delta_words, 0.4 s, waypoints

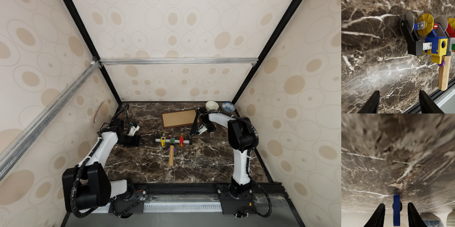R 321 774 472, 42 89 15, -33 0 94, 30. L -198 678 304, 49 85 19, 87 -47 -12, 56. Camera 799, 0 77 63, 100 0 0

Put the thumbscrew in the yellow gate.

R right 1 down 1 tipaway 0 close 30 L right 0 tipaway 0 close 1
